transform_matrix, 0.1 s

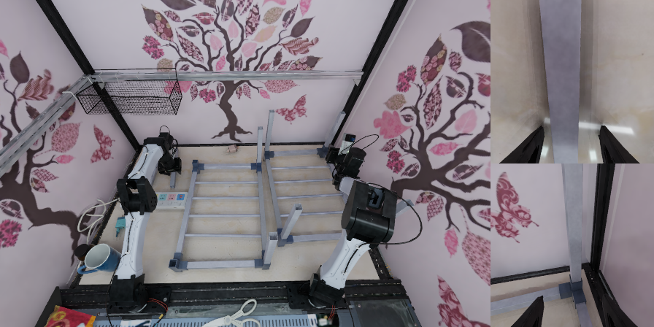R 545 -490 183, 98 -14 -17, -16 -99 -5, 58. L 544 306 14, 13 2 -99, 14 -99 0, 57. Camera -57 -61 798, 64 -1 -77, -2 -100 -1
right matrix: 0.157 -0.155 0.975 0.545 -0.077 -0.986 -0.145 -0.490 0.985 -0.053 -0.167 0.183; gripper: 0.058
left matrix: 0.982 0.142 0.128 0.544 0.141 -0.990 0.017 0.306 0.129 0.002 -0.992 0.014; gripper: 0.057

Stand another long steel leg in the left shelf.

right matrix: 0.158 -0.154 0.975 0.545 -0.076 -0.987 -0.144 -0.490 0.985 -0.051 -0.167 0.183
left gripper: 0.054
